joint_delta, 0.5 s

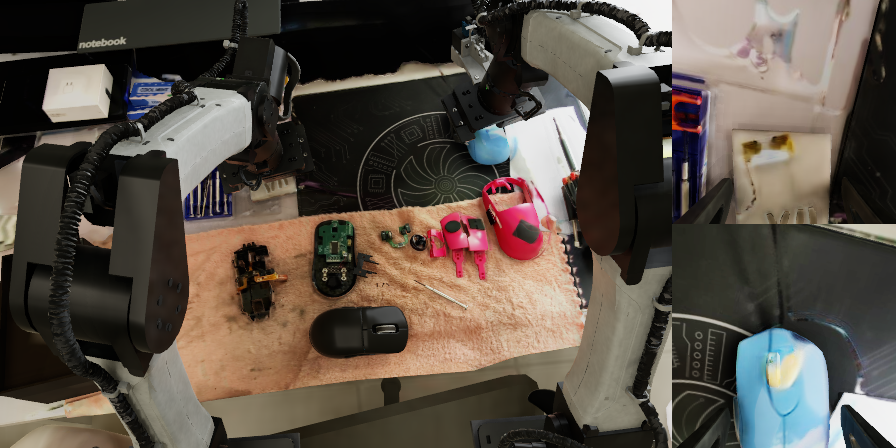R joints 2 121 90 -50 -3 -14, 435 -181 30, 16 5 -99, 29 -96 0, 76. L joints -14 112 73 -37 -6 -23, 399 130 19, 26 4 -96, 18 -98 1, 78. Camera 5 12 692, 41 4 -91, -7 -100 -7

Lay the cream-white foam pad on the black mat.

R501503503507499499485 L505512513483502510491
